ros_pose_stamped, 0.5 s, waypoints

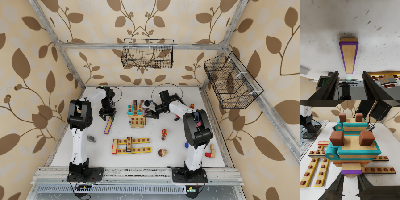R 346 -40 142, -3 87 -50, 100 3 0, 31. L 354 236 50, -34 2 -94, -10 -99 1, 58. Camera -112 -76 867, 63 1 -78, 1 -100 0
right_pose: {position: {x: 0.3464, y: -0.0397, z: 0.1421}, orientation: {x: -0.604, y: -0.621, z: -0.348, w: 0.359}}
right_gripper: {position: 0.0310}
left_pose: {position: {x: 0.3545, y: 0.2363, z: 0.0503}, orientation: {x: -0.984, y: 0.051, z: 0.172, w: 0.001}}
left_gripper: {position: 0.0581}

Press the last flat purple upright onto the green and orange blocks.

right_pose: {position: {x: 0.3465, y: -0.0397, z: 0.1421}, orientation: {x: -0.604, y: -0.620, z: -0.348, w: 0.359}}
right_gripper: {position: 0.0058}
left_pose: {position: {x: 0.3406, y: 0.2410, z: 0.0148}, orientation: {x: -0.983, y: 0.050, z: 0.174, w: 0.008}}
left_gripper: {position: 0.0571}
